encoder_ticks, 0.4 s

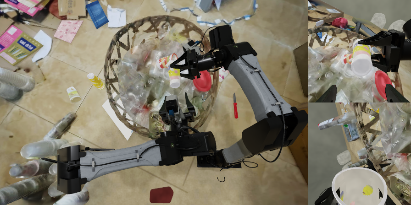R joints 13 107 95 -58 -66 32, 354 -73 439, -7 92 -38, -15 -38 -91, 49. L joints -80 107 89 -34 -77 -71, 234 -73 456, 98 4 -18, 9 -94 33, 69. Camera 82 2 964, 25 1 -97, 1 -100 -1
2195,3262,3123,1392,1296,2415,49,1138,3269,3061,1658,1170,1237,69

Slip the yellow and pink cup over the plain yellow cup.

2196,3263,3121,1392,1296,2415,47,1146,3273,3055,1686,1176,1255,69
